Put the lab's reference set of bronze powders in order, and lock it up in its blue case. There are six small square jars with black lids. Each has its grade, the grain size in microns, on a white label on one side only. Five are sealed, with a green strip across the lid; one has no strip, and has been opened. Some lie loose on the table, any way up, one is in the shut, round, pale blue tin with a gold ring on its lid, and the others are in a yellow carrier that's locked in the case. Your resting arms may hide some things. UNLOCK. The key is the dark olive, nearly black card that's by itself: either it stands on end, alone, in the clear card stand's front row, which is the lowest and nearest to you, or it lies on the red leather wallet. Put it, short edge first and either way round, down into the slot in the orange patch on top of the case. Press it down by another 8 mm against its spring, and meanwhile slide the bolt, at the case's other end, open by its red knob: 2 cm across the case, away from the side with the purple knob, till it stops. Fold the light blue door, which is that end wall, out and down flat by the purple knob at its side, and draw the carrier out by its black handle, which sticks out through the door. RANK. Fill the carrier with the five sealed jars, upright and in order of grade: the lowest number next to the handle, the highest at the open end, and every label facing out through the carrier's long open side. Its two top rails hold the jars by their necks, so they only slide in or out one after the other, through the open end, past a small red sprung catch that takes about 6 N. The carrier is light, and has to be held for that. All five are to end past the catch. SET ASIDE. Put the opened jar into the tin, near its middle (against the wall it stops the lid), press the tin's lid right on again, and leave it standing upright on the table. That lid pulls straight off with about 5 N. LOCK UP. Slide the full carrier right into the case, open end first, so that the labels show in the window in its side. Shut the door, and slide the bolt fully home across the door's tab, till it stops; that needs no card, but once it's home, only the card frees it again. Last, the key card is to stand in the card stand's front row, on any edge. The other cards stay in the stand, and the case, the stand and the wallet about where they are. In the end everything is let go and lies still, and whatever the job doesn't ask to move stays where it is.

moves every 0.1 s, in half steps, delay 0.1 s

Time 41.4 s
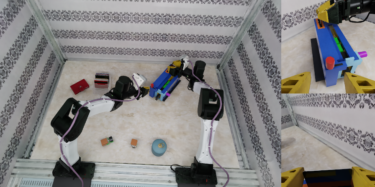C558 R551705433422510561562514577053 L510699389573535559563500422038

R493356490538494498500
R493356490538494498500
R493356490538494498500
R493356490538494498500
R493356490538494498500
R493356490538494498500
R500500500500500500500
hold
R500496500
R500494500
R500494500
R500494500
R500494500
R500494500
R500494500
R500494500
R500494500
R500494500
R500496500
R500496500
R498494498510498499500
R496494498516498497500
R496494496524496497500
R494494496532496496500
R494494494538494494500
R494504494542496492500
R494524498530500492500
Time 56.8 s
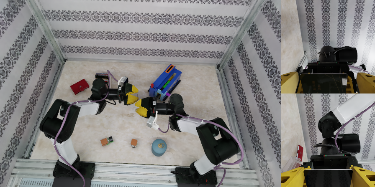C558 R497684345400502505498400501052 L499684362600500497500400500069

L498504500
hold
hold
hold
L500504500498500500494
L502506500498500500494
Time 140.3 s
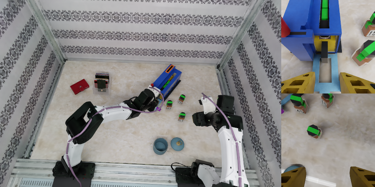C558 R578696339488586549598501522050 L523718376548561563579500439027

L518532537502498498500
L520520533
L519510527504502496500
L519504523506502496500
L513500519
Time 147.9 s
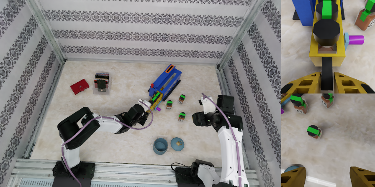C558 R578696339488586549598501522050 L510727362548559564580500440012

L500502500498500502511
L504498500500502498506
L518482505504504492500
L520478507505504490500
L520478507505504490500
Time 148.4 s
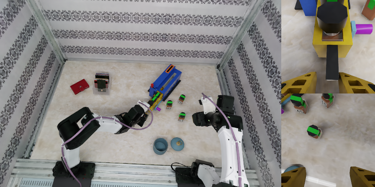C558 R578696339488586549598501522050 L507730361544564563581502441024

L525486513504504492500
L529494519500504494500
L533500524498504496500
L535510528496504498500
L523520519494504502500
L512526505492504504500
L508522500492506504500
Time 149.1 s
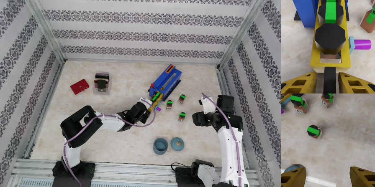C558 R578696339488586549598501522050 L511729365545562565581501442024

L508520500492506502500
L510518499494506502500
L510518499494504502500
L508516500496504502477
L504510498496504502477
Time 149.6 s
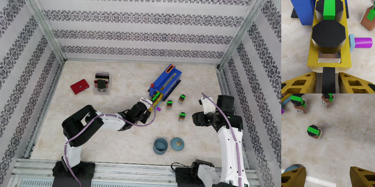C558 R578696339488586549598501522050 L512730365546563563581500441018

L500506498498502502490
L500504500498500502489
L500504500498500502489
L494506492
L487506483
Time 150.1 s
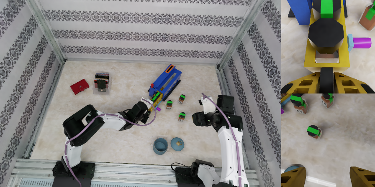C558 R578696339488586549598501522050 L512731365546564562580500440012

L474504467
L463504452
L442504431
L434504419
L447504435
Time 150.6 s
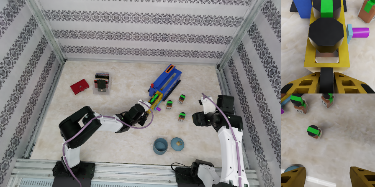C558 R578696339488586549598501522050 L509731362547564561580500440012

L453502440
L455500446
L453500442502496500490
L462500454
L468498462
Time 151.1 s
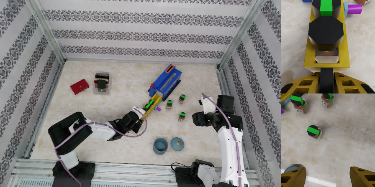C558 R578696339488586549598501522050 L501731351547564561579500439012

L470498465
L468496466
L468496468
L470496471
L472496471502494498490
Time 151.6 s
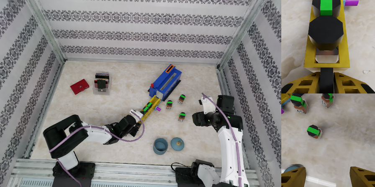C558 R578696339488586549598501522050 L498731347547564560579500438012

L473496473504494498490
L473496475504494498490
L477494481504494498490
L479494485
L481494487
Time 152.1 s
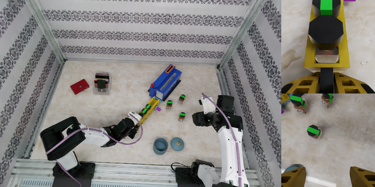C558 R578696339488586549598501522050 L497731344547564561579500439012

L481494489
L481494489
L481494489
L486494493
L492492500
L496492504
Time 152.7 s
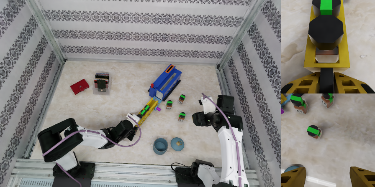C558 R578696339488586549598501522050 L495731342547564561579500439012

L498492506
L500492506
L500492506
L500492506
L500494506
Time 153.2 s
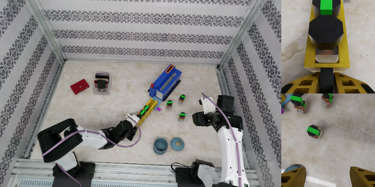C558 R578696339488586549598501522050 L494731342547564562580500440012

L502494506
L502494506
L502494504
L504494504
L504494504
L504494504
L504494504
L504494502
L504494502
L504494502
L504494504
L504480502
L504468502
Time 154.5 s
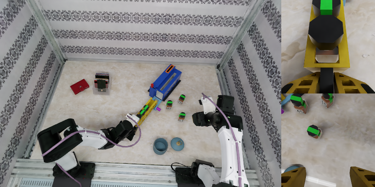C558 R578696339488586549598501522050 L494731342546564562580500441012

L504442500506502496490
L508418504508502492490
L514398507511502487490
L521388511513502485490
L521384513515502485490
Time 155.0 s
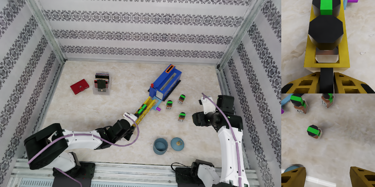C558 R578696339488586549598501522050 L491724340545564562581501441012

L519384511515502487490
L510404507513520489490
L504422506511538489490
L500446502508556492490
L496462494506566492490
